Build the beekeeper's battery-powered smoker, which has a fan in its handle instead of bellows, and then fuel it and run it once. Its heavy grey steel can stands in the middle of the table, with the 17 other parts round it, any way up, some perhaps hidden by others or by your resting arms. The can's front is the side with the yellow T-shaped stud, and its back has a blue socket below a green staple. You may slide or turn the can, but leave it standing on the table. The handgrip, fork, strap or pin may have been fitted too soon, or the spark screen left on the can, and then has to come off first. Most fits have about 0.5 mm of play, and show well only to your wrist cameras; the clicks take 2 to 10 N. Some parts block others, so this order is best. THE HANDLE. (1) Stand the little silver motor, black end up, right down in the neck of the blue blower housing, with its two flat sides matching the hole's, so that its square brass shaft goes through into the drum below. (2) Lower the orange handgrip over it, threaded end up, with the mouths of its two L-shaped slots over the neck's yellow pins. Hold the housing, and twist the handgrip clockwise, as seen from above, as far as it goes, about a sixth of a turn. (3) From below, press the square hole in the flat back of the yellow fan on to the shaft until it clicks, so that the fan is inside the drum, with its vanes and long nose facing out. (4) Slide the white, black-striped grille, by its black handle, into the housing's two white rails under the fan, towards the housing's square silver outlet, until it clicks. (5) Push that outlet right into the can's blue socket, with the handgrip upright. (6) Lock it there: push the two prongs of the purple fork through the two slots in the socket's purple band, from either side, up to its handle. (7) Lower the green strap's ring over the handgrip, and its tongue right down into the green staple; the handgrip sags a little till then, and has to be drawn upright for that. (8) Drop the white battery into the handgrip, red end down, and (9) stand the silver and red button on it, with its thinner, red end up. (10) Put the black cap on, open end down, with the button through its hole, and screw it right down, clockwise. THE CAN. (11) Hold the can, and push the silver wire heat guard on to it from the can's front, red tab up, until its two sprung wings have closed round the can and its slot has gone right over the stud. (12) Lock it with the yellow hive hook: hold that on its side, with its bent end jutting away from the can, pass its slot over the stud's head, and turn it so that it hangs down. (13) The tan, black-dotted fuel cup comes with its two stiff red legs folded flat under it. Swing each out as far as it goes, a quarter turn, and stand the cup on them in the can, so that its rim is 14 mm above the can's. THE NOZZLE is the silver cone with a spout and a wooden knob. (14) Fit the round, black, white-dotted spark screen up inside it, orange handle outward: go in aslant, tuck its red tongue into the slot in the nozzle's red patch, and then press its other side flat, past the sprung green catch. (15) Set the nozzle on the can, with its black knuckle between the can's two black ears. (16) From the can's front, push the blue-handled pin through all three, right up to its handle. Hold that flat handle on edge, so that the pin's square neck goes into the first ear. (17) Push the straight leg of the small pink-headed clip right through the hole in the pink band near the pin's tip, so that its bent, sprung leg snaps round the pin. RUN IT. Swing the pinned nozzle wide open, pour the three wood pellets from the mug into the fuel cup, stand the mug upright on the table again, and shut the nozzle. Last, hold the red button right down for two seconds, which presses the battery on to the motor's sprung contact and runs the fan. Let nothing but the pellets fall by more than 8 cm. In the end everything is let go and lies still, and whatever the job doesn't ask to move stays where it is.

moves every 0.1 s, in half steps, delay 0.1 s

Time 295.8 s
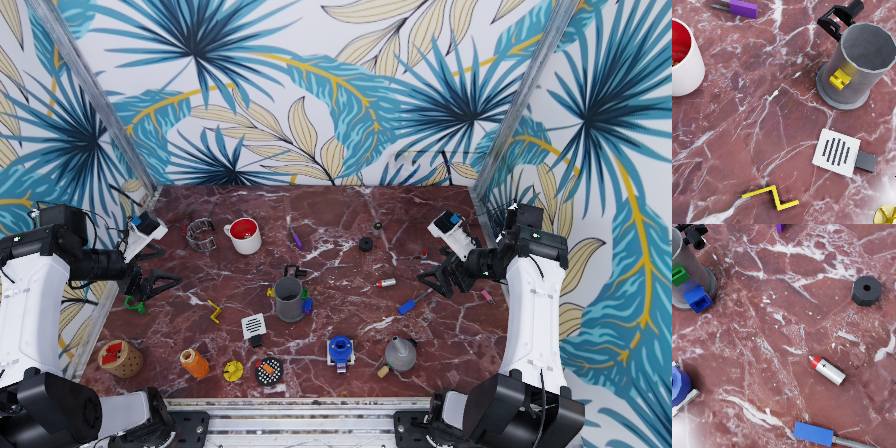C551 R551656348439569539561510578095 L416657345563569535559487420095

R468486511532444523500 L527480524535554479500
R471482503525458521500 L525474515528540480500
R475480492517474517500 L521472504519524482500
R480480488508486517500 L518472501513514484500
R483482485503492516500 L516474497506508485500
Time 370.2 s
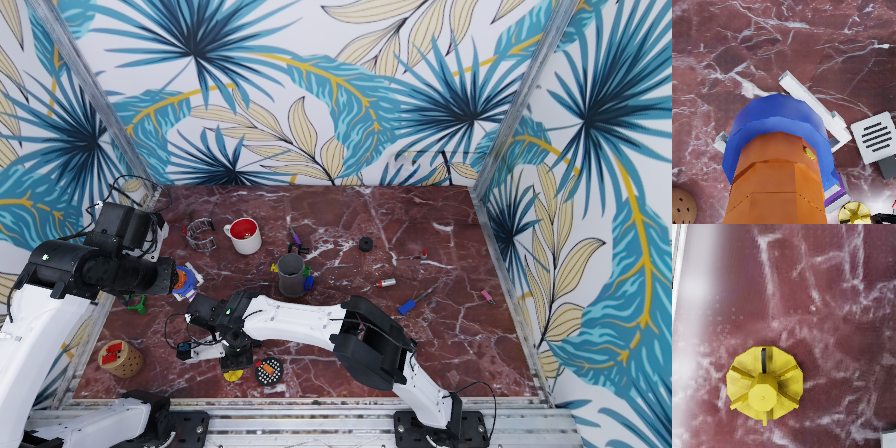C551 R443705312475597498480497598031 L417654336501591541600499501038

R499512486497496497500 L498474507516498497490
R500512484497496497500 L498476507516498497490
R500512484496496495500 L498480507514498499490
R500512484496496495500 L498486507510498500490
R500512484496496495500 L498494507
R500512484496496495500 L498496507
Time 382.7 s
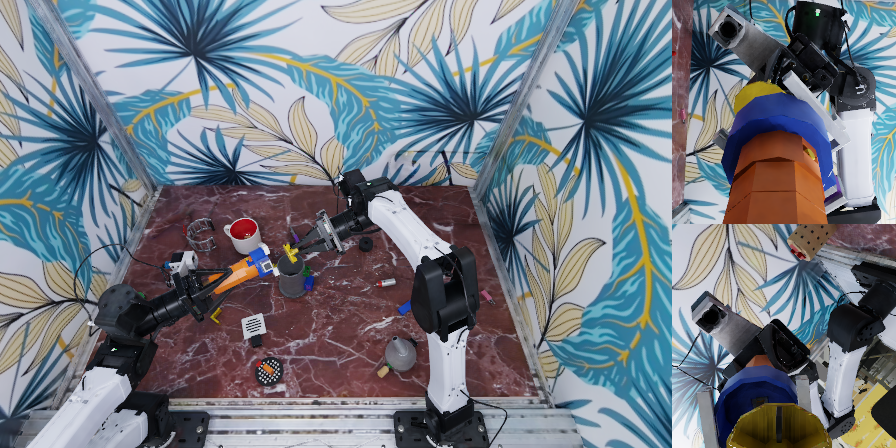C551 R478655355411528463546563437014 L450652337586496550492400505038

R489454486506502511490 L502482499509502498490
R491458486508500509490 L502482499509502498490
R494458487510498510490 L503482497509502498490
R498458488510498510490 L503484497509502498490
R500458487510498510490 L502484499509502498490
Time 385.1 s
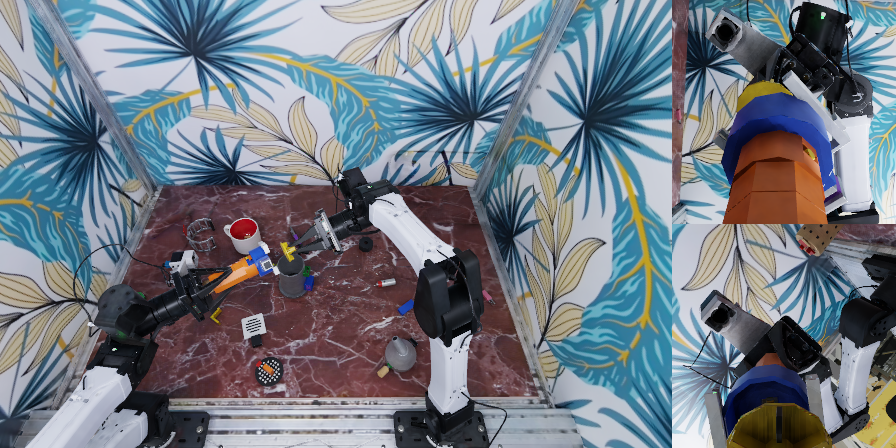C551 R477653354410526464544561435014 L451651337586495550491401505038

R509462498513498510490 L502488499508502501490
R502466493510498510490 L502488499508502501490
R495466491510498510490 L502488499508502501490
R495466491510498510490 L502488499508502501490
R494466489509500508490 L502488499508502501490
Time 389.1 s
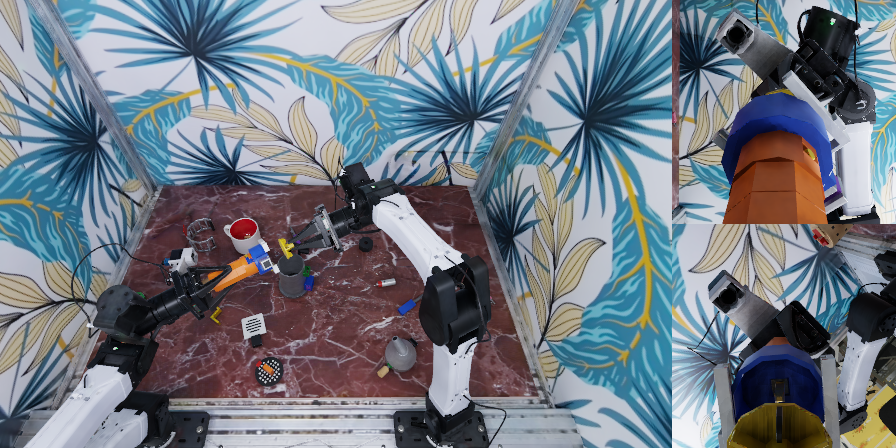C551 R477648353409524465542567439014 L451649337587492550491400501038

R500504503
R500504503
R500504503
hold
R500504503
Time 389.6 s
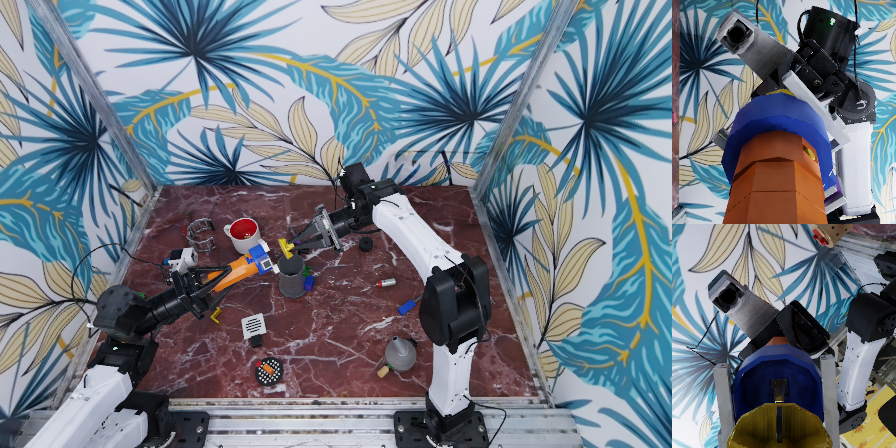C551 R477648353409524465542567439014 L451649337587492550491400501038

R493506503508498507490
R484510505517498515490
R476510499516498513490
R472502491512498508490
R476478489512500508490
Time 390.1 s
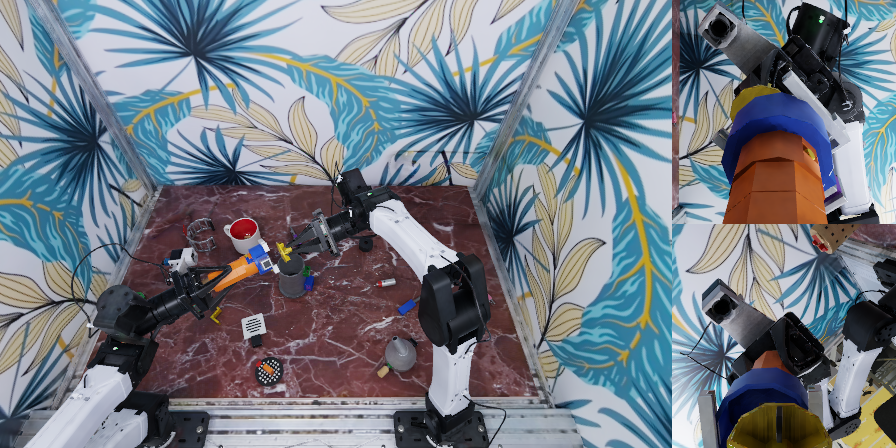C551 R474652353409523465540570441014 L451649337587492550491400501038

R485470491511500507490
R491476492508502504490
R491480492507502502490
R488482489505502503490
R486484486504502502490
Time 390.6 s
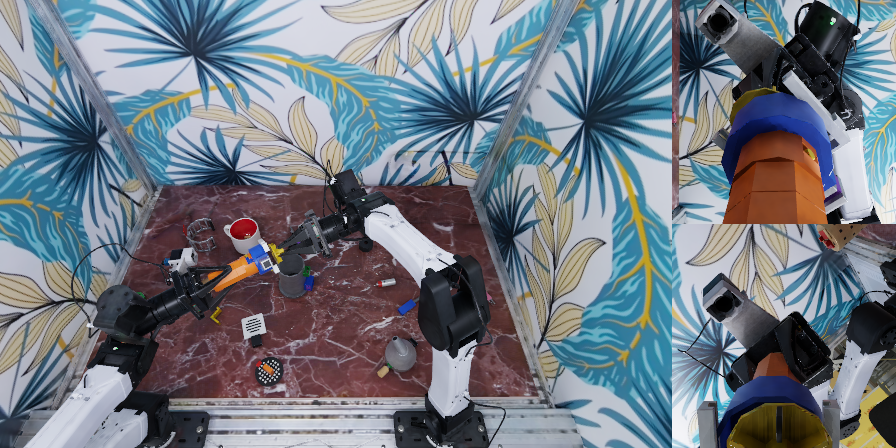C551 R471651352409521464539573444014 L451649337587492550491400501038

R490482488506504501490
R494482492507504502490
R494482492508502501490
R494482492508502501490
R495482491508502501490
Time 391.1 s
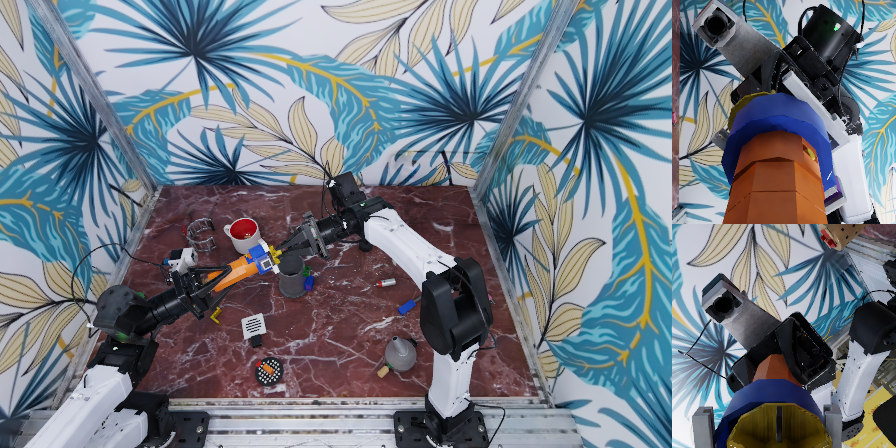C551 R470651351409521465539572442014 L451649337586492550491400501038

R495482491508502501490
R495482491508502501490
R495484491507500502490
R496484488507500502490
R496484488507500502490
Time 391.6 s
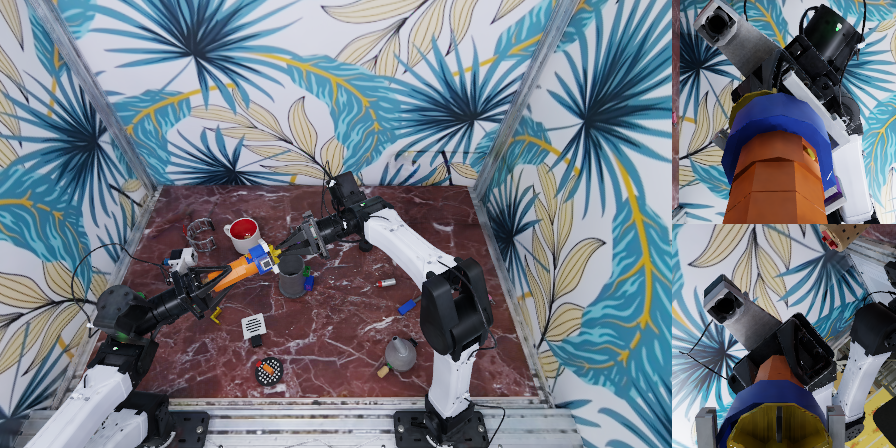C551 R470651352409521465538572443014 L451649337586492550491400501038

R496484488507500502490
R496484488507500502490
R496484488506500501490
R496484488506500501490
R496484488506500501490
R496484488506500501490
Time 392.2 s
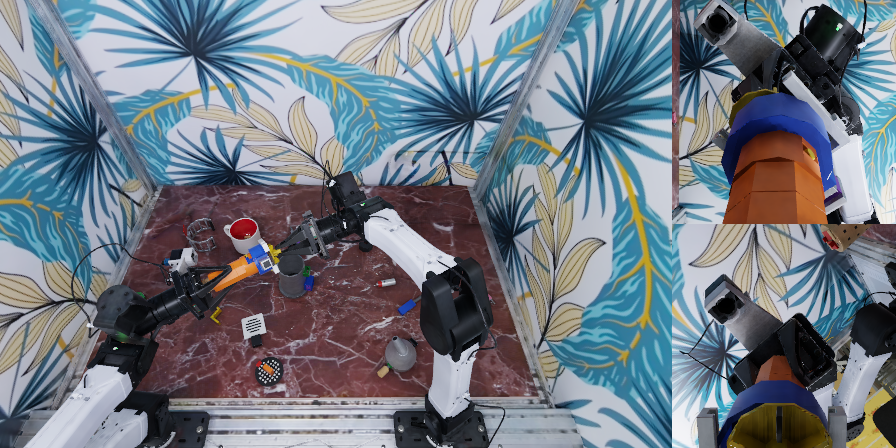C551 R470651352409521465538572443014 L451649337586492550491400501038

R496484488506500501490
R496484488506500501490
R497486490506500501490
R497488490
R504496502
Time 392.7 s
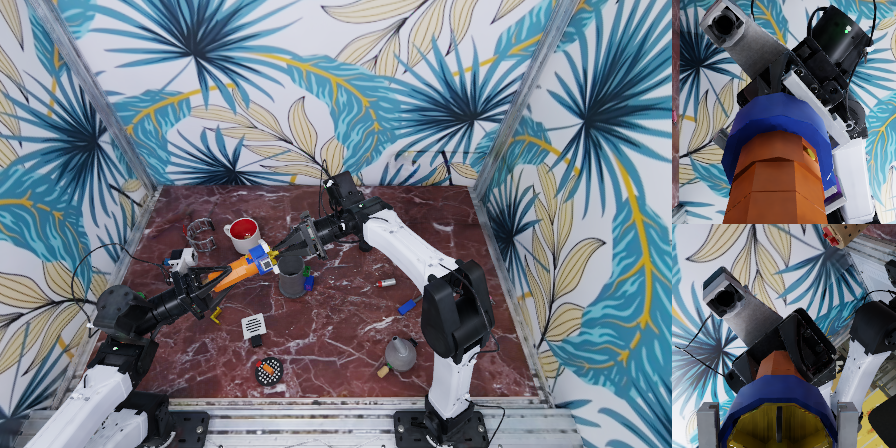C551 R468649350409521465539574445014 L451649337587492549491400501038

R505502506
R508506509
R509506511
R509506511
R509506511
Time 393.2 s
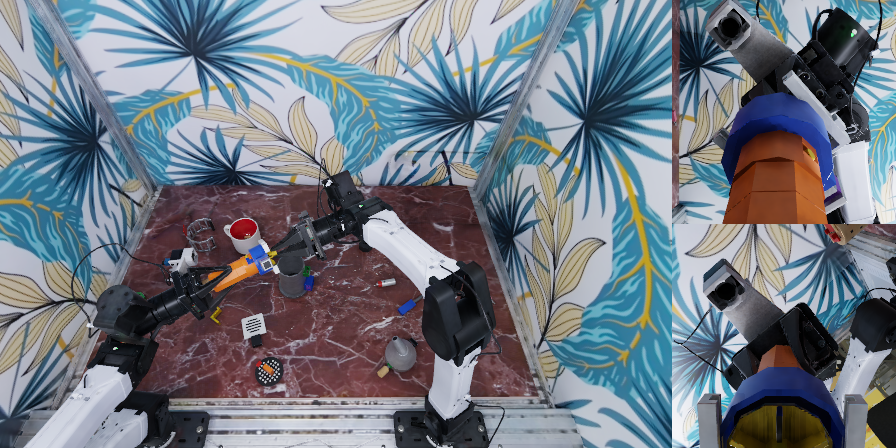C551 R468649349409521464539574446014 L451649337587492549491400501038

R509506511
R509506511
R508506509
R505504506
R505502506
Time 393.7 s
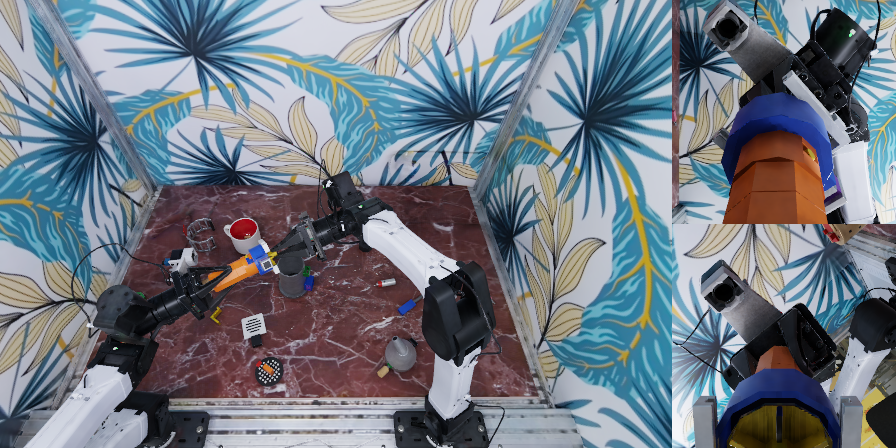C551 R468649349409521464539574445014 L451649337587492549491400501038

R503500507
R503500507
R503500507
R503500507
R501500504
R498500501503504500490
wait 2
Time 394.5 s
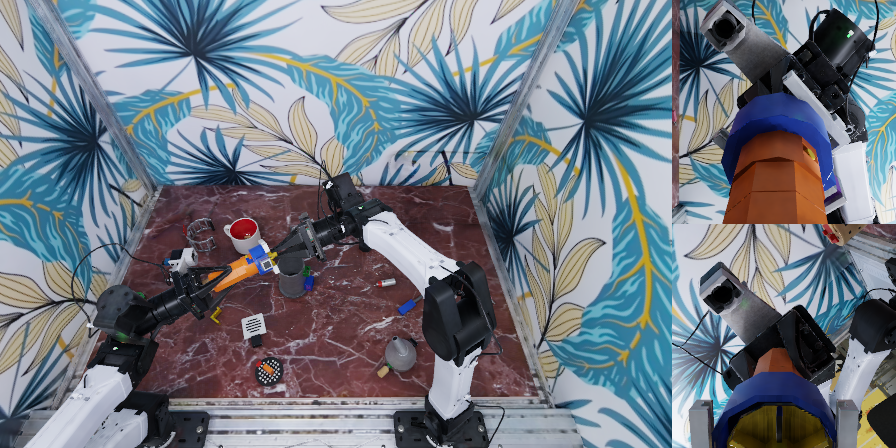C551 R468650349409521464539574445014 L451649337587492549491400501038

R499496506
R499498506
R500500503
R496500501
R493502498
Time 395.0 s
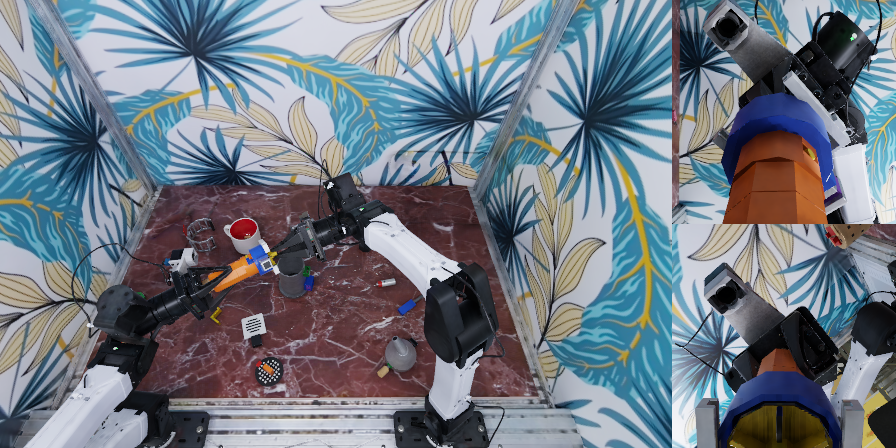C551 R468649349409521465538575445014 L451650337587493549491400501038

R494502499
R496500498
R495498497
R495498497
R496500495
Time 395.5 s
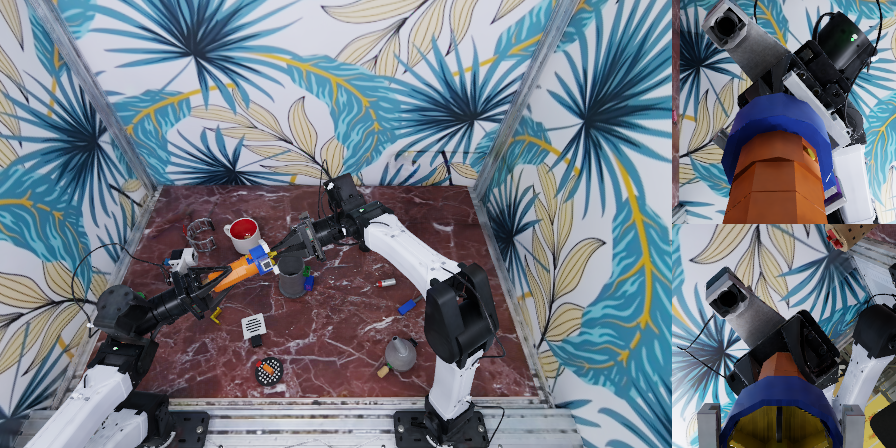C551 R468649350408521466537574445014 L451650337587493549491400501038

R497500497
R497500497
R497500497
R497500497
R497500497
R497500497
R497500497
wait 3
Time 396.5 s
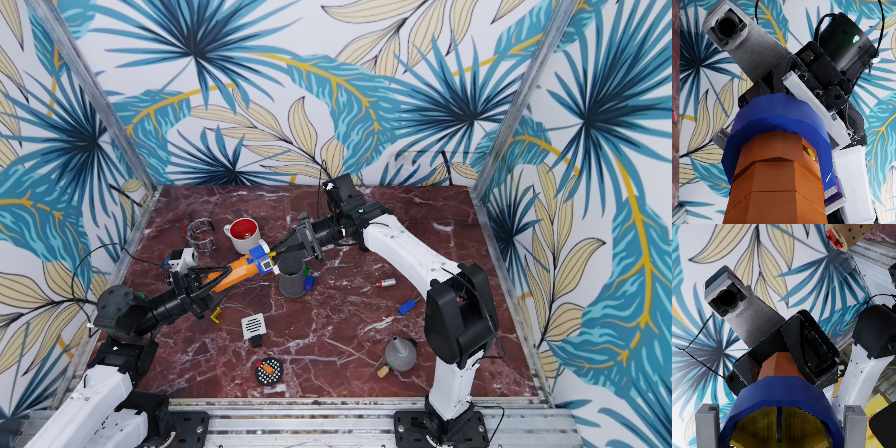C551 R467649349408521466538575445014 L451650337587493549491400501038

R496500498
R495500497
R495500497
hold
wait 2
R494502499
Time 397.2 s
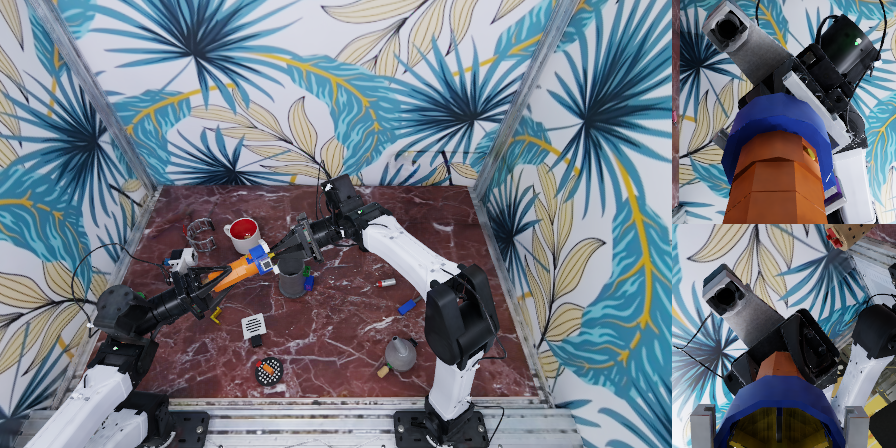C551 R467649348408521466538575445014 L451650337587493549491400501038

R489502496
R487502493
R484502493
R484502493
R484502493
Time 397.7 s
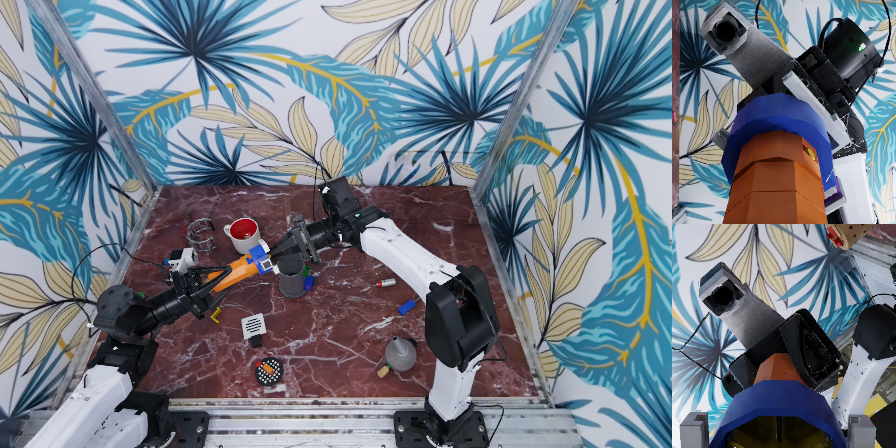C551 R465649347408521466538575445014 L451650337587493549491400501038

R480502491
R477504488
R485502494
R489502493
R489502493
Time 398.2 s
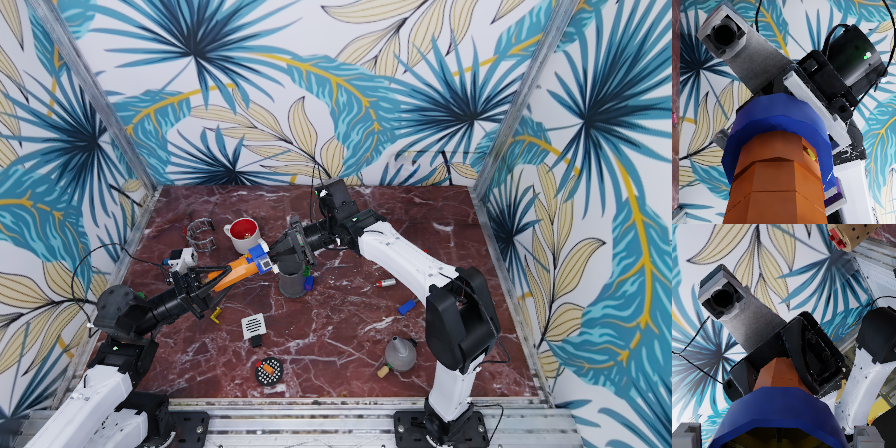C551 R463649347408522467537575445014 L451650337586493550491400501038

R489502493
R489502493
R489502493
R489502493
R489502493
R489502493
R491502492
R491502492
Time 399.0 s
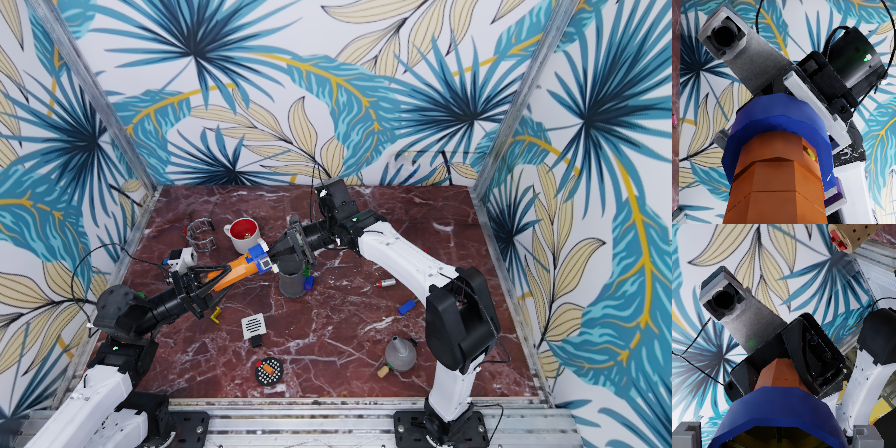C551 R463649347408522468537574445014 L451650338586493550491400501038

R492502493
R494502492 L503500497
R488502489 L503500497
R484504487 L503500497
R484504487 L503500497
R486504486 L503500495
R487504484 L505500493
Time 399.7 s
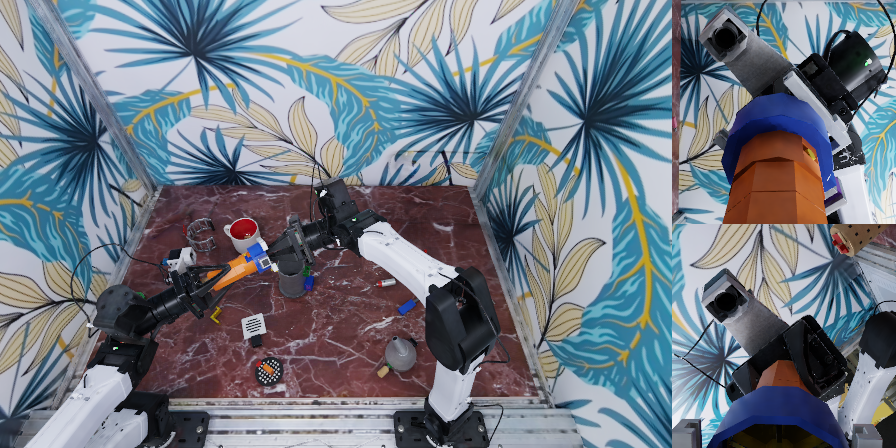C551 R463649347408522469537575445014 L450650338586492551491400501038

R486504483 L505500493
R486504483 L505500493
R486504483 L505500493
R488504482497494500490 L505500493
R488504482497494500490 L507500492
R488504482497494500490 L507500492
R488504482498494501490 L507500492
R488504482498494501490 L507500492
R488504482498494501490 L507500492
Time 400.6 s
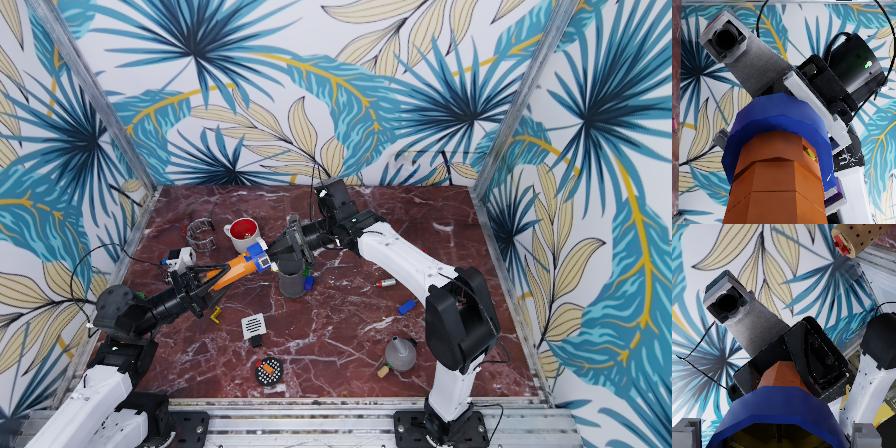C551 R462649348407522469536575444014 L450650338585492552491400501038

R488504482497494500490 L507500492
R488504482497494500490 L507500492
R485504479497494500490 L507500492
R481504477497494500490 L507500492
R481504477500494500490 L507500492
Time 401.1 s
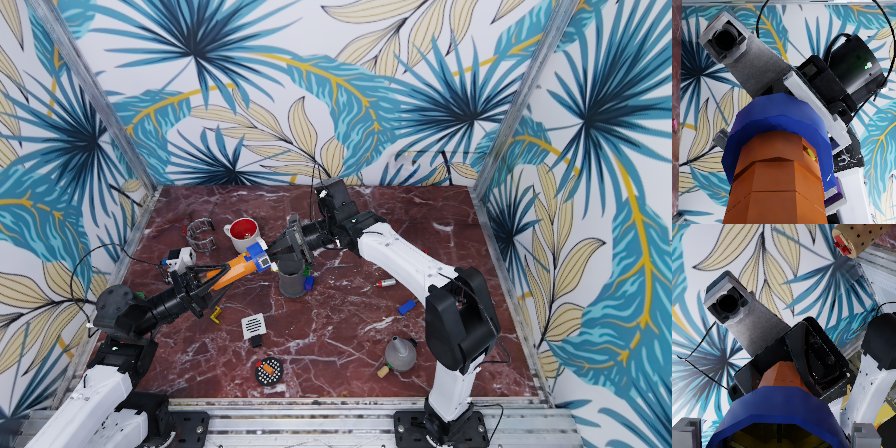C551 R462649348407522469536574444014 L450650338585493552491400501038

R481504477500494500490 L507500492
R483504475500492500490 L508500491
R483504475500492500490 L508500491
R483504475500492500490 L508500491
R483504475500492500490 L508500491
R483504475500492500490 L508500491
R483504475500492500490 L508500491
R483504475500492500490 L508500491
R483504475500492500490 L508500491
R483504475500492500490 L508500491
R483504475500492500490 L508500491
R483504475498492501490 L508500491
R483504475498492501490 L508500491
R483504475500492500490 L508500491
R483504475500492500490 L508500491
